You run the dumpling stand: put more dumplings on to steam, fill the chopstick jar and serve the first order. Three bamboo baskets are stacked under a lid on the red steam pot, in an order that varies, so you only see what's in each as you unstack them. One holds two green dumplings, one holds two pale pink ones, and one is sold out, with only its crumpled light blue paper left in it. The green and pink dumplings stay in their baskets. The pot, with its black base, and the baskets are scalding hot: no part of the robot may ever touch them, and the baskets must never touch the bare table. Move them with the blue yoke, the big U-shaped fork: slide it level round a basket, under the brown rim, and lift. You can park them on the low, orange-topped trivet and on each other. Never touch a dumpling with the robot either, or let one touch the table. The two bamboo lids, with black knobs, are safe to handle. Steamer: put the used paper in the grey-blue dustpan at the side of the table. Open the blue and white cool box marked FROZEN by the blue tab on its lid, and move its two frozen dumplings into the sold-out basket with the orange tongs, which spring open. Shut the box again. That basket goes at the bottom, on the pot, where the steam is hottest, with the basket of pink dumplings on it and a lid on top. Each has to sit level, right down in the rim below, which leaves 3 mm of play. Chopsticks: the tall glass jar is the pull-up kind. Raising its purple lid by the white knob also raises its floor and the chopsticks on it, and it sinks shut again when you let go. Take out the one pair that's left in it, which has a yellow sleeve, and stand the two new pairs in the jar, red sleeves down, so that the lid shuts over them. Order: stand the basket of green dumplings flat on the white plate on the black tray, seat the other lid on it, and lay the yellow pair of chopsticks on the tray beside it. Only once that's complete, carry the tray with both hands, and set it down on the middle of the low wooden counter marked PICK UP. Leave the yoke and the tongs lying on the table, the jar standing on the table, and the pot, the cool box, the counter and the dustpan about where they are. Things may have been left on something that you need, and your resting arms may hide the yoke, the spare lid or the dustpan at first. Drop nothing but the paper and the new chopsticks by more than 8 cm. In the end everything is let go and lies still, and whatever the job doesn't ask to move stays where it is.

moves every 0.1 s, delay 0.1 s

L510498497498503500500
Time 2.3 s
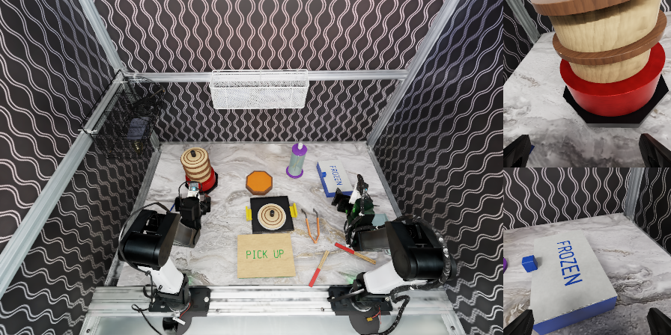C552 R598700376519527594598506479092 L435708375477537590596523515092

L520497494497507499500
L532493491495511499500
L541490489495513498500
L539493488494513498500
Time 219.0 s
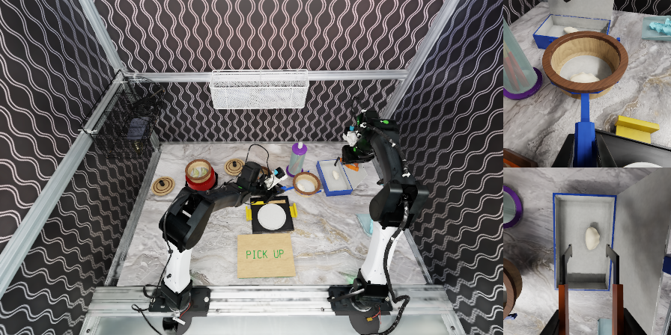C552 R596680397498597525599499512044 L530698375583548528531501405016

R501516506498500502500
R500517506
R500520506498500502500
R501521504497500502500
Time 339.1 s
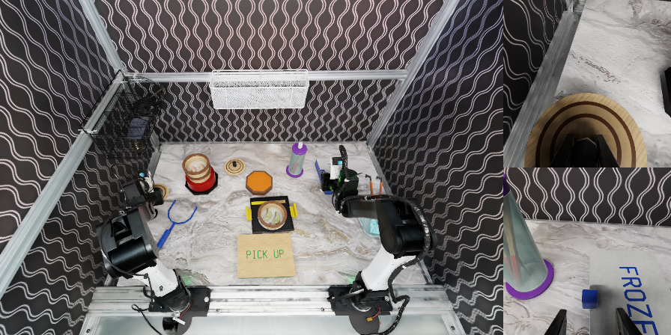C552 R578698400490538592599501511039 L395704377482561577598502521018

L525492461496506498490
L531488459495507497490
L539481463494507496490
L544477469493507496490
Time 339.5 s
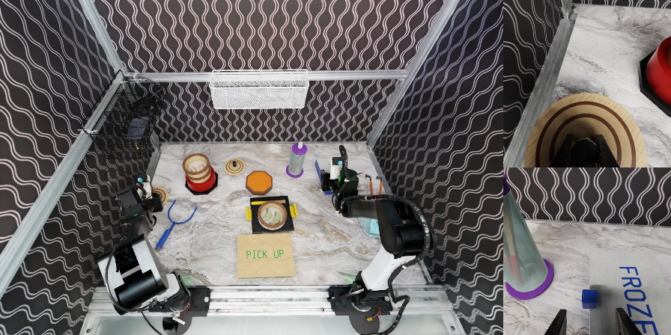C552 R578698400490538592599501511039 L400693366484558580599504517018

L548480481491507495490
L550481491490506495490
L545477504491504495490
L541475512492501496490
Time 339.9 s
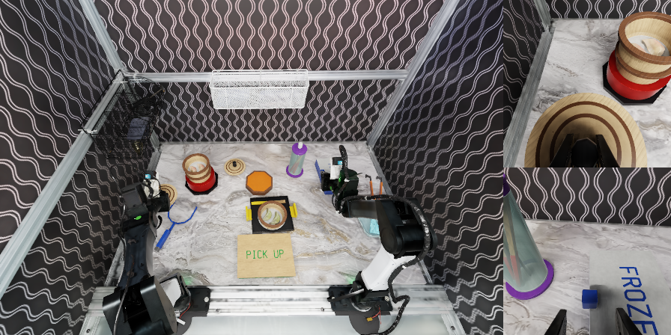C552 R578698400490538592599501511039 L415680362493557582600504506018

L533483519492499497490
L527491524492498498490
L519501524491497498490
L516505528492497499490
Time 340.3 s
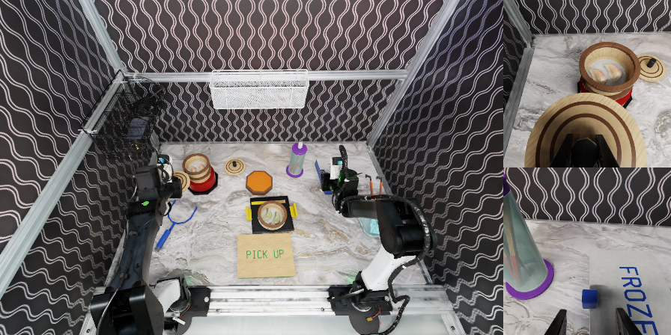C552 R578698400490538592599501511039 L428669369498558581600502500018

L515503533494498499490
L515503535496498500490
L512506535496498500490
L510508531497498500490
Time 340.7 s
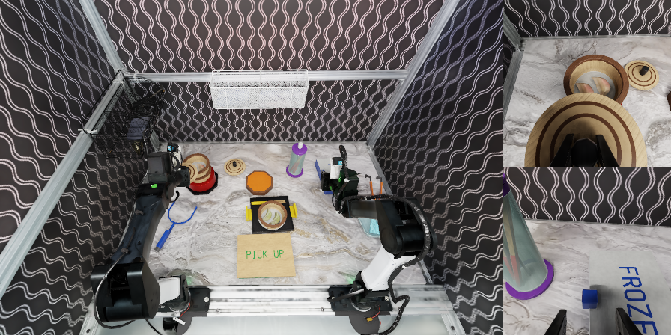C552 R578698400490538592599501511039 L434668379500561579600501499018

L506508529
L505507525499499500490
L505505523
L504504518
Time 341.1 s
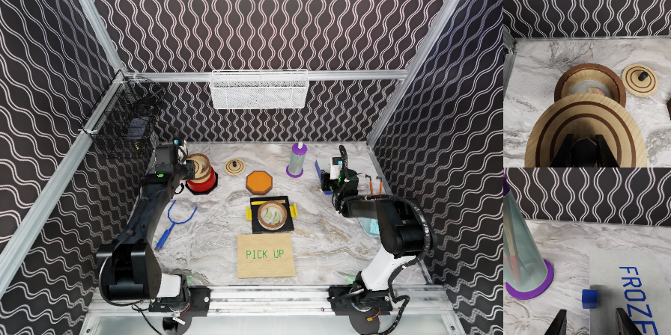C552 R578698400490538592599501511039 L436669386500563578600501499018

L504506516
L503509514
L503511515
L503512515
